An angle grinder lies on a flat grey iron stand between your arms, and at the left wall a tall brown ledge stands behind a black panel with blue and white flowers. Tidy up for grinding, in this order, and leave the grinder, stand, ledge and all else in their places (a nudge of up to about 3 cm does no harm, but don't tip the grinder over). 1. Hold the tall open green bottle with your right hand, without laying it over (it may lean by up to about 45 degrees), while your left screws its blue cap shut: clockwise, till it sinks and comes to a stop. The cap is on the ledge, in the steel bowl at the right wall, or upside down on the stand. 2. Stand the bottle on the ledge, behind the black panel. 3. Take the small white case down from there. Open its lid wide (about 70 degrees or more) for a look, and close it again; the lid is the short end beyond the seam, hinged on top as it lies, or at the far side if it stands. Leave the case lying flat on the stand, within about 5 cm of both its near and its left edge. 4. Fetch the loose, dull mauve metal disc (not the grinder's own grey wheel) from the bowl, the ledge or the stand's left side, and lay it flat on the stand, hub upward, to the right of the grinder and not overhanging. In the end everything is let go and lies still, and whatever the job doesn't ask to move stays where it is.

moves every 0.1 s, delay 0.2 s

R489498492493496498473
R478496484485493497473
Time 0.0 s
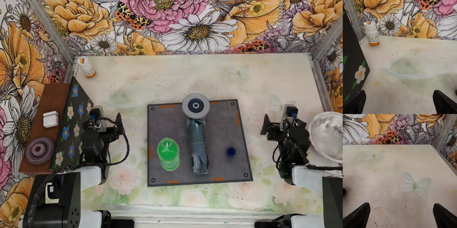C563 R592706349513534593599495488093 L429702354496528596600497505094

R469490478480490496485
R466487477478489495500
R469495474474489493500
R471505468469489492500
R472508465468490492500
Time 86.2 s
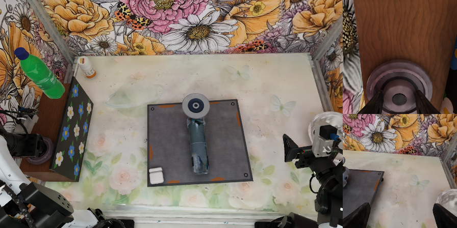C563 R589673319487532594599500513093 L382684314500598521600500500045

L507438501508500508490
L514434503513501511490
L532457500510501507490
L544470500507502503490
L547480502505502501490
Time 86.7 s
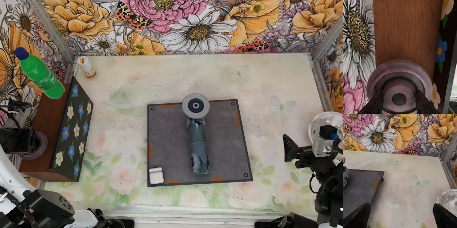C563 R589673319487532594599500513093 L384671314494596527600506499045

L532489500
L530493500502498499490
L532493501503498500490
L540492502504499501490
L531489502505499501490
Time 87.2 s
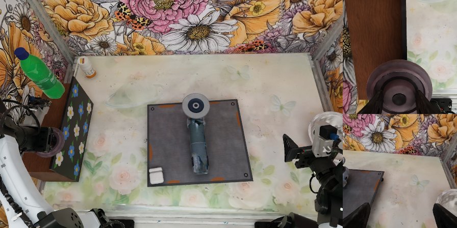C563 R589673319487532594599500513093 L400668314497596529600505493045

L529489503505497501490
L530492503503496500490
L539495504502498500490
L529493503504497500490
L527494502503496500490
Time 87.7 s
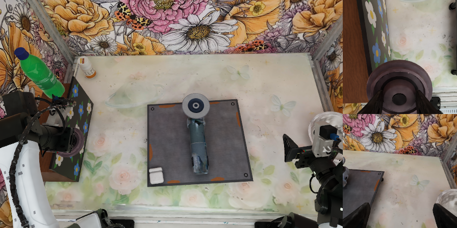C563 R589673319487532594599500513093 L418669315501596528599503487045

L528495503502496500490
L537496505501498499490
L528495504502497499490
L526497503501495500490
L529499504500495500490
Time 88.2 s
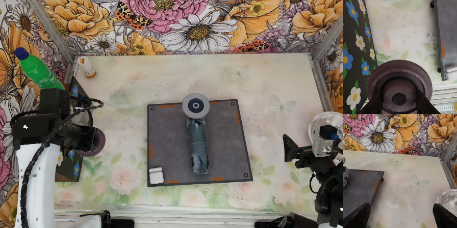C563 R589673319487532594599500513093 L432670315503597526598501483045

L538500505500497500490
L528500505500497500490
L527500507500496500490
L529500508500495501490
L538500509500497501490
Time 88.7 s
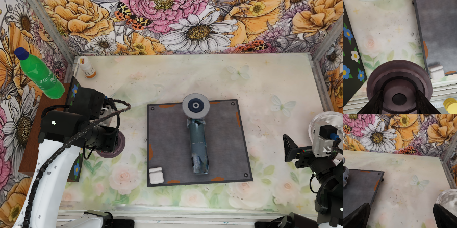C563 R589673319487532594599500513093 L446671314505597522598500480045

L529496509502497500490
L528492511504496500490
L531490512506496500490
L541492513505498500490
L532493512505498500490
